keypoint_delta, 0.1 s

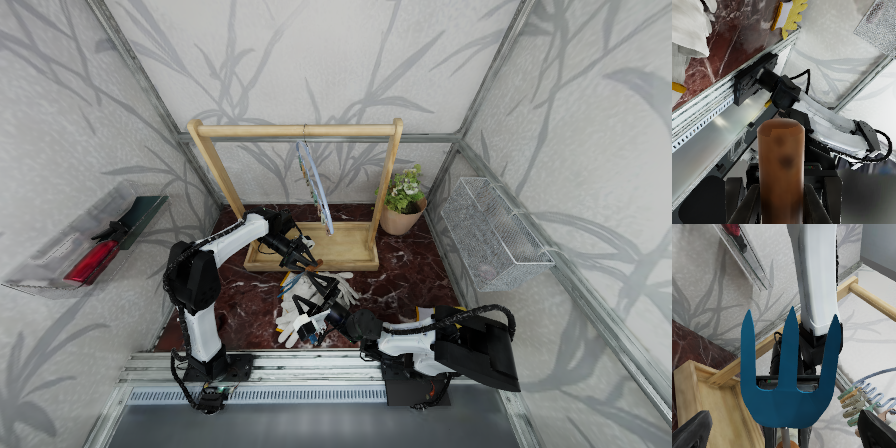R -87 539 212, -79 -24 56, 48 -81 34, 92. L -76 578 297, 82 31 -48, 49 -82 31, 23. Camera 798, 0 77 63, 100 0 0

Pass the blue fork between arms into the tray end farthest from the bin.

R500500500 L500500500489519493511481507
